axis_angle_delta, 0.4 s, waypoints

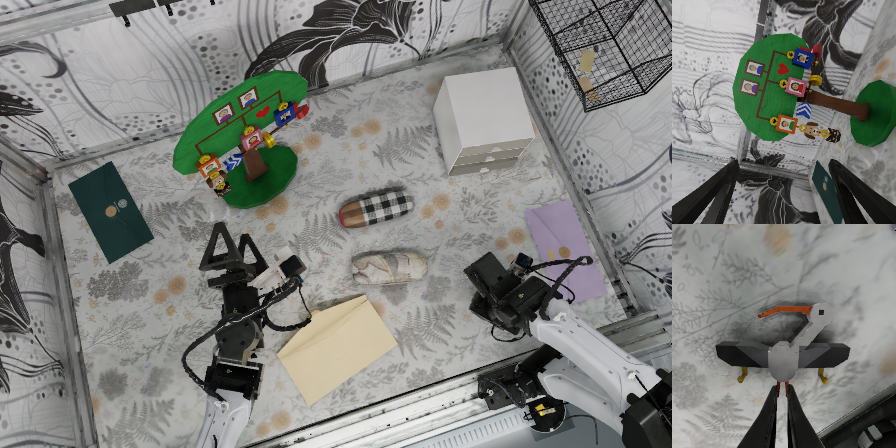R 149 -278 31, 8 -11 -99, -75 -66 2, 12. L 389 164 258, 99 -15 1, -2 -26 -97, 91. Camera 116 69 1112, 27 -9 -96, -31 -95 0

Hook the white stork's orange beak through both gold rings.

right position: 8.3 6.8 6.3; rotation: -0.13 -0.85 0.51 21.8; gripper: 0.0
left position: -8.2 3.0 0.6; rotation: -0.98 0.20 -0.07 29.0; gripper: 9.2
